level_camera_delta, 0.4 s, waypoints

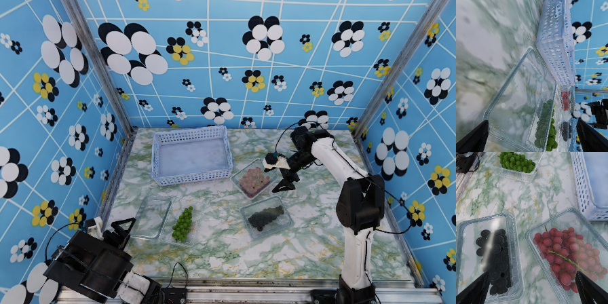R 166 761 466, -69 70 -19, -19 9 98, 94. L -341 826 304, 40 42 81, 41 -88 25, 89. Camera 900, 0 79 62, 100 -1 0

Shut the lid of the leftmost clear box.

R499500500501500501501 L501493502504499498501
